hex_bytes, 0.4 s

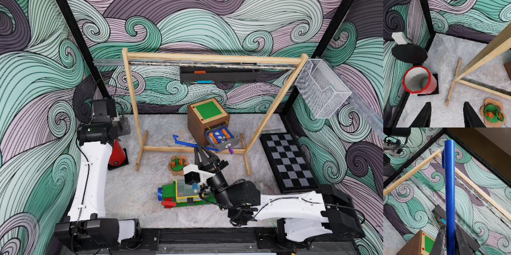R 21 465 317, -45 -44 78, 71 -71 1, 9. L -296 554 478, -21 68 70, 96 0 28, 39. Camera 888, 0 76 65, 100 0 0

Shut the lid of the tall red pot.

7D08A09286B7736906FFF931698970872822798930
